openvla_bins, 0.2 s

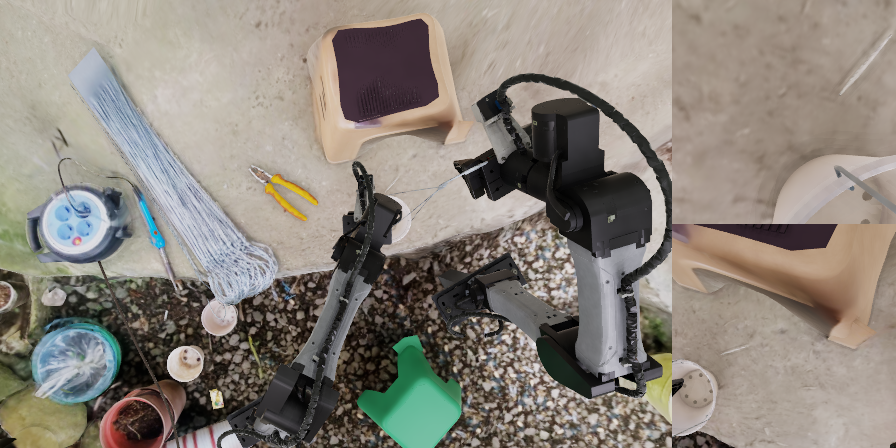R 235 -114 664, -26 -38 89, 86 -51 4, 84. L 77 -17 927, 14 -34 93, 99 -1 -16, 41. Camera 982, 0 -4 -100

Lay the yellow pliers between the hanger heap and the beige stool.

128 128 128 128 128 128 229 124 138 106 127 127 128 113
